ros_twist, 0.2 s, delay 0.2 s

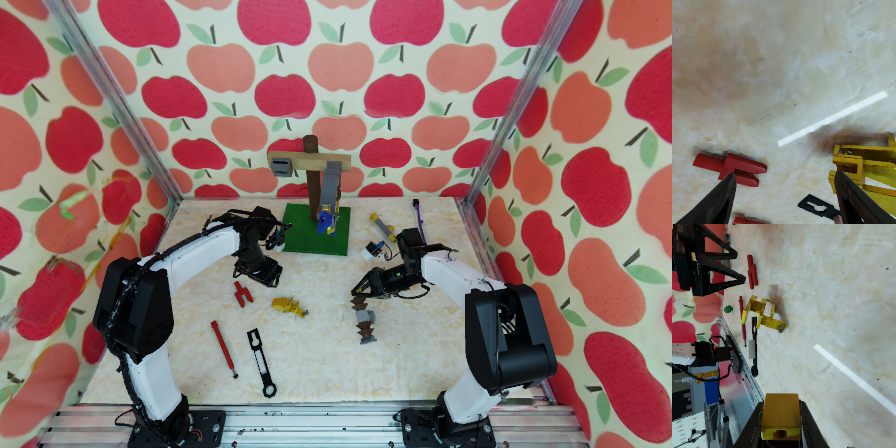R 281 -115 115, -5 82 -57, 27 -54 -80, 24. L 344 153 79, 4 -5 -100, -48 -88 2, 75. Camera -59 -56 798, 65 0 -76, 0 -100 0

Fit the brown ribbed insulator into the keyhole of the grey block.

right_twist: {linear: {x: -0.002, y: -0.001, z: -0.001}, angular: {x: 0.00, y: 0.00, z: 0.00}}
right_gripper: {position: 0.000}
left_twist: {linear: {x: -0.027, y: -0.059, z: 0.029}, angular: {x: 0.08, y: -0.20, z: -0.70}}
left_gripper: {position: 0.074}
